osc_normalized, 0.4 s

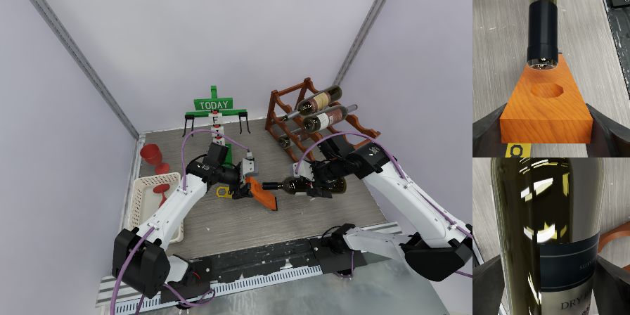R 199 -209 204, 15 37 -92, 98 -16 10, 74. L 232 10 200, -16 -87 -47, -99 17 2, 62. Camera -27 107 824, 53 -8 -84, -17 -99 -1

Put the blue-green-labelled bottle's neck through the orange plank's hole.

[0.000, -0.002, 0.000, -0.003, -0.001, -0.001, -0.33, -0.014, -0.067, 0.014, 0.005, -0.005, -0.004, 0.10]
